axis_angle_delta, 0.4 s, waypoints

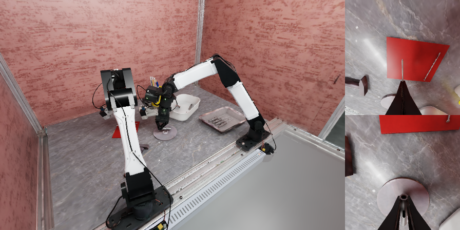R 324 47 39, 13 18 -98, 82 -58 0, 16. L 426 189 65, -2 0 -100, 90 -43 -2, 1. Camera -270 375 561, 69 -47 -55, -57 -82 0

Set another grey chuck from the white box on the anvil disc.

right position: -0.3 -0.3 -0.8; rotation: -0.51 0.86 -0.06 1.3; gripper: 2.7
left rotation: 0.29 0.96 0.02 0.1; gripper: 0.0
